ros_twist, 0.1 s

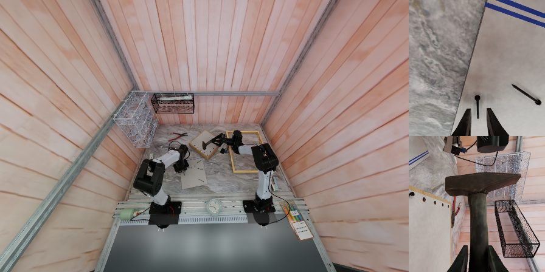R 424 -22 161, 13 99 -5, 11 4 99, 21. L 239 213 25, -6 -5 -100, 46 -89 2, 17. Camera -114 66 878, 63 -2 -77, -2 -100 1

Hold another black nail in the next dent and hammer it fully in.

right_twist: {linear: {x: -0.001, y: 0.001, z: 0.023}, angular: {x: 0.00, y: 0.00, z: 0.00}}
right_gripper: {position: 0.000}
left_twist: {linear: {x: 0.001, y: 0.000, z: -0.008}, angular: {x: 0.00, y: 0.00, z: 0.00}}
left_gripper: {position: 0.018}
